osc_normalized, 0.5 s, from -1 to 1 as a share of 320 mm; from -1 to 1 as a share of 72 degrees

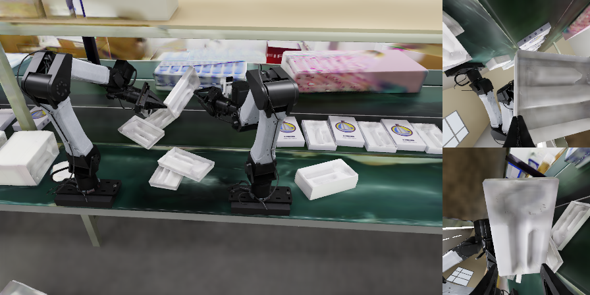R 290 -58 205, 50 87 3, 41 -21 -89, 49. L 253 65 186, 1 -94 -35, 86 -17 48, 2. Camera -703 -198 710, 80 5 -59, 6 -100 0

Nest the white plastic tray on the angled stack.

[0.002, 0.001, 0.003, 0.002, -0.003, 0.001, -0.06, 0.000, 0.000, 0.000, 0.000, 0.000, 0.000, 1.00]
